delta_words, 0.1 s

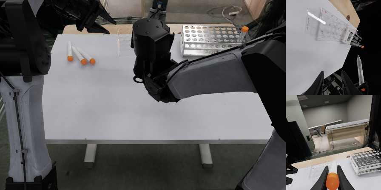R 33 332 490, 14 2 99, 98 15 -14, 19. L -108 392 554, 70 70 15, 63 -71 31, 35. Camera 559, 0 81 59, 100 0 0

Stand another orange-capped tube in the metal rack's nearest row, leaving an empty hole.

R right 32 up 1 away 7 tipnear 8 ccw 2 tipright 7 close 19 L left 35 up 2 near 1 tipaway 7 cw 1 tipleft 10 open 1
